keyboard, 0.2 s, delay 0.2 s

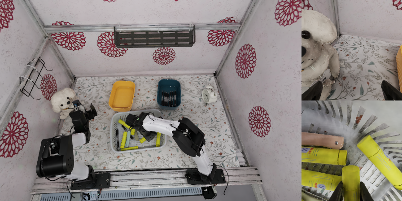R -1 909 357, 17 97 17, 63 3 -78, 24. L -402 821 493, -31 30 90, 94 -1 33, 92. Camera 951, 1 83 55, 100 -1 0

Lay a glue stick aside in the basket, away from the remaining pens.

R> x9
